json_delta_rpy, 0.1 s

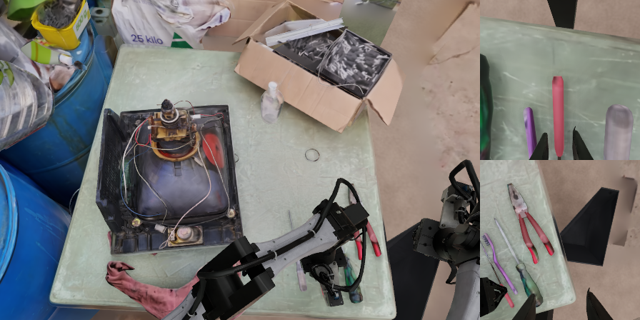R 247 -366 220, 37 -10 -92, -28 -96 -1, 41. L 202 -186 21, -32 -13 -94, -19 98 -7, 19. Camera 33 20 931, 47 1 -88, 4 -100 1

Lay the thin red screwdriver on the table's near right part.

{"left": {"position": {"x": 0.7, "y": 0.6, "z": 2.2}, "grip": 0.20}}
